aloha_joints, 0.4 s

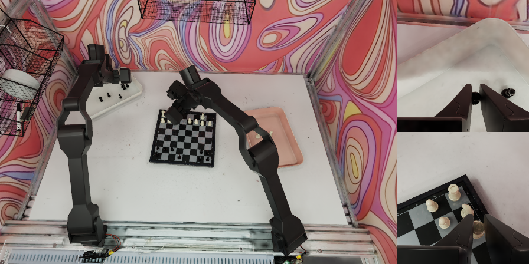R joints 34 137 121 -38 -16 -20, 473 73 92, 32 54 -78, 86 -51 0, 7. L joints 5 143 127 -35 0 0, 631 364 72, 62 6 -78, 9 -100 0, 5. Camera -92 -19 848, 51 0 -86, 3 -100 2
[0.094, 2.495, 2.211, -0.605, -0.002, 0.001, 0.06, 0.596, 2.395, 2.114, -0.658, -0.271, -0.353, 0.09]

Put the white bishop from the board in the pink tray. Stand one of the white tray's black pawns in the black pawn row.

[0.089, 2.467, 2.175, -0.601, 0.003, 0.007, 0.00, 0.588, 2.369, 2.076, -0.650, -0.275, -0.356, 0.00]
